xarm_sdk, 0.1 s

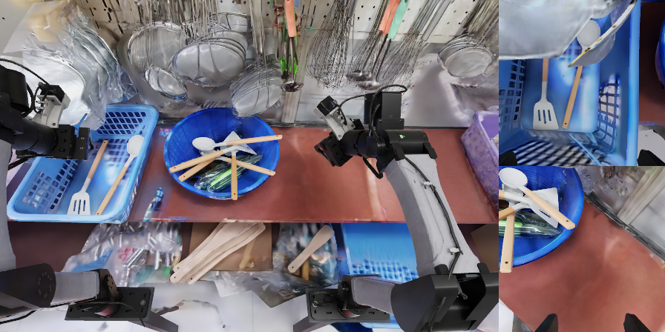R 338 -239 263, 61 35 -71, 63 -76 16, 53. L 276 359 306, 48 2 -87, 0 -100 -3, 92. Camera -119 -38 825, 56 -1 -83, 1 -100 2
right.set_servo_cartesian([338.2, -239.1, 262.9, 167.2, -43.1, 48.2])
right.set_gripper_position(490)
left.set_servo_cartesian([275.6, 359.1, 306.1, -178.3, -29.0, -0.6])
left.set_gripper_position(850)

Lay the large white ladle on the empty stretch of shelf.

right.set_servo_cartesian([362.2, -209.2, 246.1, 162.0, -39.1, 60.8])
right.set_gripper_position(418)
